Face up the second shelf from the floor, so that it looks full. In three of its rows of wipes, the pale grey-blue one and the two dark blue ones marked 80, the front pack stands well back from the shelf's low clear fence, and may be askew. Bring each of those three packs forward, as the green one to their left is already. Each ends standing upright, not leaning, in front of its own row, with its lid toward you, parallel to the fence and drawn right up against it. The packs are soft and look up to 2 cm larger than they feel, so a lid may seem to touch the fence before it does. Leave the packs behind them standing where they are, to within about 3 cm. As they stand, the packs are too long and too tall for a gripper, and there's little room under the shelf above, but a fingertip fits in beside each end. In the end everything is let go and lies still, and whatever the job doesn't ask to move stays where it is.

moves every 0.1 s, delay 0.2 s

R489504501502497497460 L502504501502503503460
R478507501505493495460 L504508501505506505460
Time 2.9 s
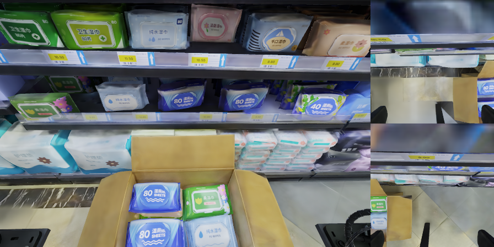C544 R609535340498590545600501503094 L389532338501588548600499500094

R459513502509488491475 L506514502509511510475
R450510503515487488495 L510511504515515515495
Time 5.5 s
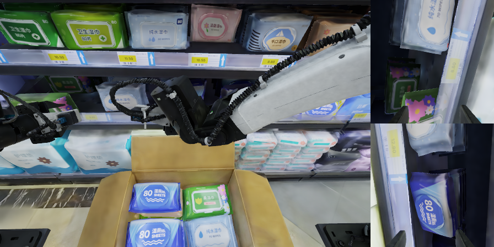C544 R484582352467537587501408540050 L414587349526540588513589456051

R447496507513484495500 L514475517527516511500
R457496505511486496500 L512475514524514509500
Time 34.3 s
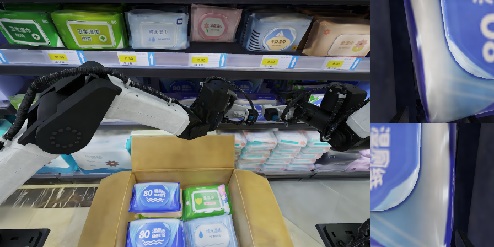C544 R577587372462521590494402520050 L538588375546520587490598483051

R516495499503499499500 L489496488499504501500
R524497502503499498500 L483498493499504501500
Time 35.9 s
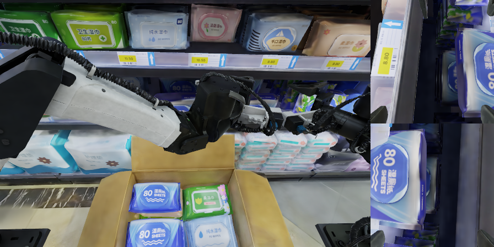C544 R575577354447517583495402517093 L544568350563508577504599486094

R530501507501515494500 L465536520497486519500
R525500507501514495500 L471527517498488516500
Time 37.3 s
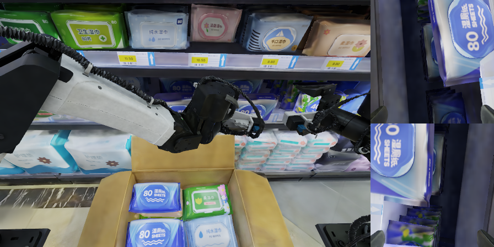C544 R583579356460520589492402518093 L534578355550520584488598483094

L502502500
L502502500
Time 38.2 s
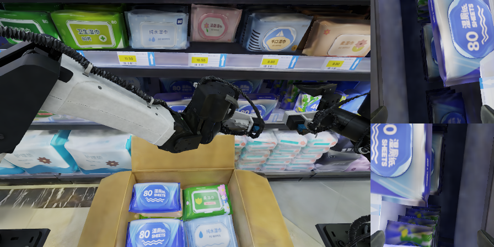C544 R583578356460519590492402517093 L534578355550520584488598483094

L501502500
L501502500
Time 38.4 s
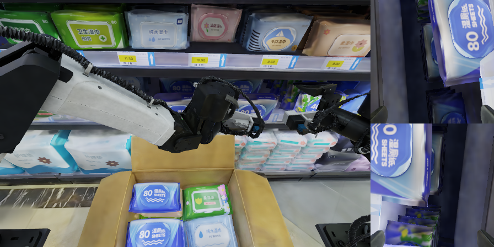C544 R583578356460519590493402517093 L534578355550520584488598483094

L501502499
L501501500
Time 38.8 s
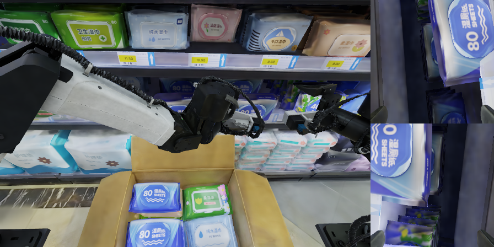C544 R583578356460519590493402517093 L534578355550520584488598483094

hold
hold
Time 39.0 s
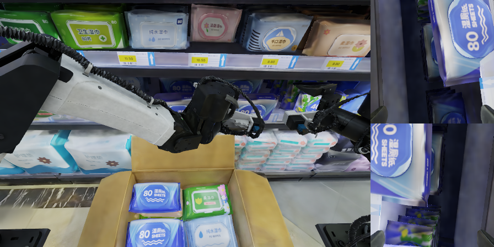C544 R583578356460519590493402517093 L534578355550520584488598483094

hold
hold
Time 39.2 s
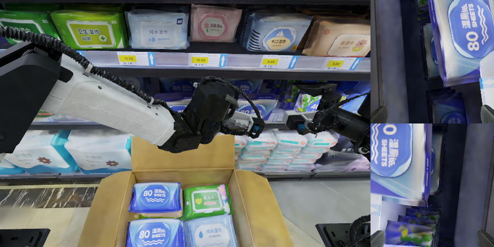C544 R583578356460519590493402517093 L534578355550520584488598483094

done
